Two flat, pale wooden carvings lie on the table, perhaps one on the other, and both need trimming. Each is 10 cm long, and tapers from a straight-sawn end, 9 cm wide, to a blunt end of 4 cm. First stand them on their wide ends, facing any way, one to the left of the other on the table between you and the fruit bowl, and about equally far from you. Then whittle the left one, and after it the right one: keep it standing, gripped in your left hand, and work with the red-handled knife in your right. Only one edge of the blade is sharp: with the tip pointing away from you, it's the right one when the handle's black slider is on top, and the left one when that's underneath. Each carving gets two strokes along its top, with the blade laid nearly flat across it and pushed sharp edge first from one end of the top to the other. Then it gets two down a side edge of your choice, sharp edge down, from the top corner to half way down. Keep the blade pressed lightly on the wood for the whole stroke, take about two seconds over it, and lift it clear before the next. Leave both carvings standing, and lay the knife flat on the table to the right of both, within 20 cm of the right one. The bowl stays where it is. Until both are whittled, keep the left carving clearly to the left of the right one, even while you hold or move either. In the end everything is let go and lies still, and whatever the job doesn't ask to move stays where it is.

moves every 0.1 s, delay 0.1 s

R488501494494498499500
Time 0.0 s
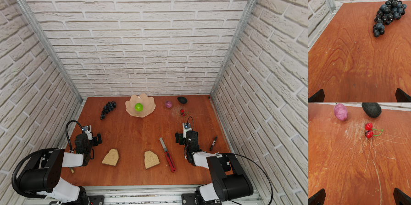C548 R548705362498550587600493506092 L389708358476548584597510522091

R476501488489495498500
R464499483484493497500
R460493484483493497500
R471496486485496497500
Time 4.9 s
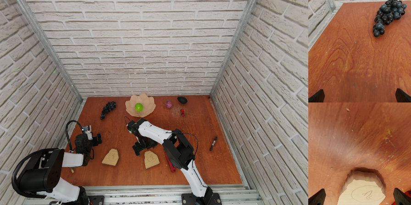C548 R486716329510598483587500550092 L389708358476548584597510522091

R509508493492498496500
R508508495493498497500
R508509495494498497500
R508508495494499497500
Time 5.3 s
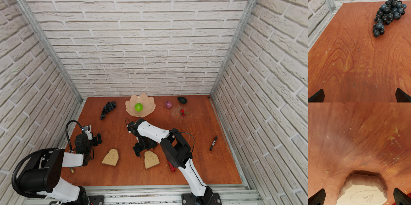C548 R486719328513597478586500550092 L389708358476548584597510522091

R508509496494499497500
R508508496495499498500
R508505496496499498500
R508502496496499498500
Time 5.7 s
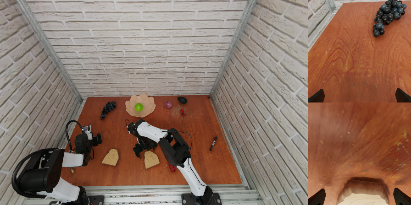C548 R486721328514596476587500550092 L389708358476548584597510522091

R508502496496499498500
R508502496496499498500
R508502497497499498500
R507501497497499498500
R505501497
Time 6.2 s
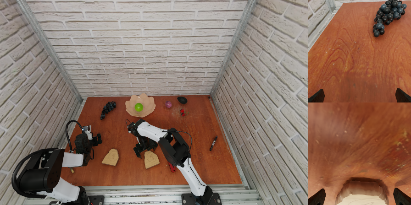C548 R487721328514596475586500550092 L389708358476548584597510522091

R504501497
R502501498
hold
hold
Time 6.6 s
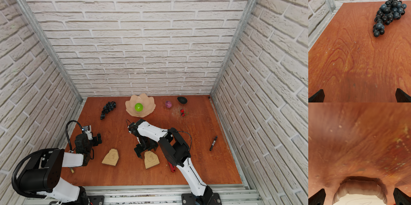C548 R488721327516595474586500551092 L389708358476548584597510522091

hold
R500500500500500500460
R500500500500500500460
R500500500500500500460
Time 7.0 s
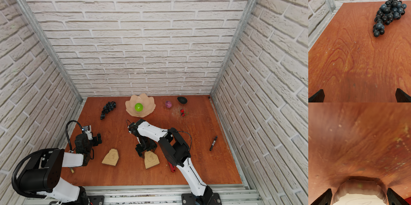C548 R488721327516595473586500551069 L389708358476548584597510522091

R500500500500500500460
R500500500500500500460
R500500500500500500460
hold
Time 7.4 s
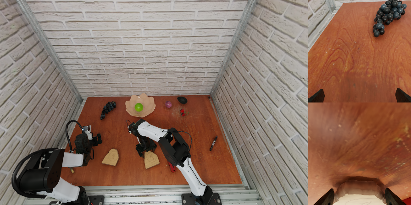C548 R488721327516595473586500551069 L389708358476548584597510522091

hold
R501488500501500501490
R501475501
R502462504506499503490
R501449509511499506490
R500442516519498510490
R502439520524498512490
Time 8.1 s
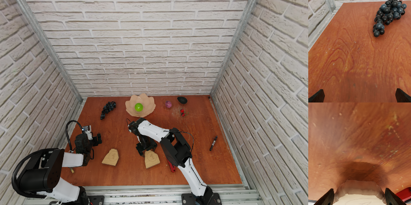C548 R488713328513597478586500552069 L389708358476548584597510522091

R503447523526498513490
R502457526528498513490
R499468530529497513490
R496472532530497513490
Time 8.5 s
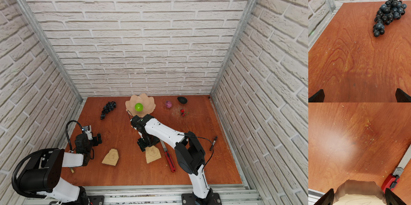C548 R491701331503600497585499553069 L389708358476548584597510522091

R493476535531497514490
R490477539533498516490
R489478540534498517490
R487477542535498518490
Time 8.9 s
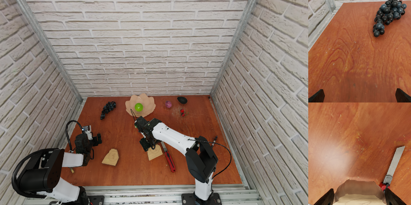C548 R493700336494598517583495556069 L389708358476548584597510522091

R484472544536498519490
R483466545537498520490
R482459546538499520490
R483453545538499520490
